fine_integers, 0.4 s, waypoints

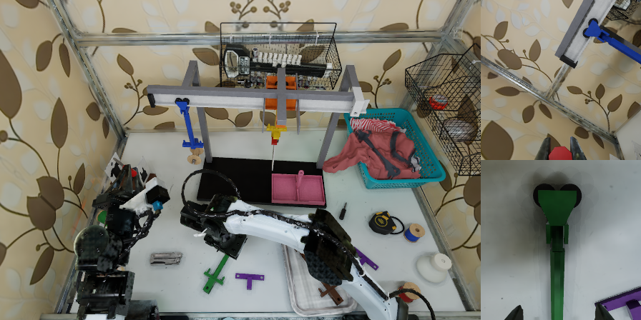R 211 100 64, 12 -6 -99, -49 -87 0, 55. L 258 302 380, 98 -1 21, 18 -49 -85, 14. Camera -115 49 881, 62 2 -78, 0 -100 -2
21146,9956,6369,30026,-7785,2019,5491,25770,30209,38041,-13778,8139,-17057,1390

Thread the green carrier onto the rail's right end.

21666,9786,5069,30124,-7784,2007,5520,25772,30200,38049,-13780,8139,-17062,0
